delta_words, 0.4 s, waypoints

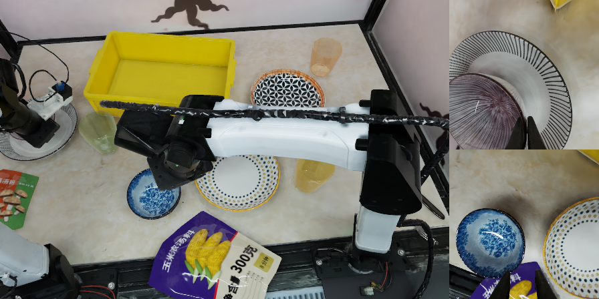R -94 583 288, -20 95 24, 89 7 46, 26. L -432 649 435, -10 92 37, 79 30 -53, 3. Camera 715, 0 86 51, 100 0 0

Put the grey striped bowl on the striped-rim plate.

R up 3 tipaway 0 open 1 L left 2 down 1 near 1 ccw 1 tipleft 1 close 3
